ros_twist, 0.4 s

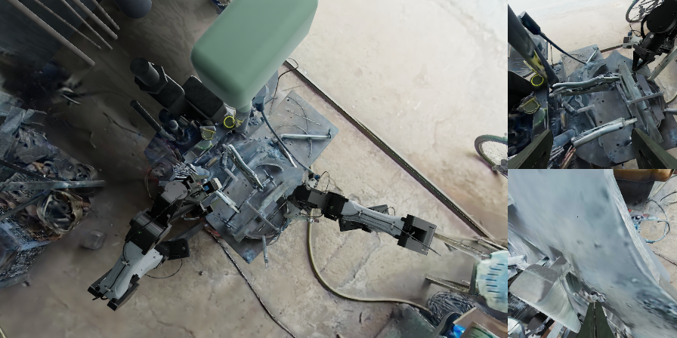R 135 -126 878, 10 54 -84, -66 -59 -46, 3. L 220 137 1143, 25 -66 -71, -93 -36 0, 78. Camera 212 0 2073, 5 0 -100, -16 -99 -1

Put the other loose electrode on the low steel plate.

right_twist: {linear: {x: 0.003, y: -0.015, z: 0.034}, angular: {x: 0.12, y: -0.05, z: -0.03}}
right_gripper: {position: 0.000}
left_twist: {linear: {x: 0.000, y: 0.000, z: 0.000}, angular: {x: 0.00, y: 0.00, z: 0.00}}
left_gripper: {position: 0.077}
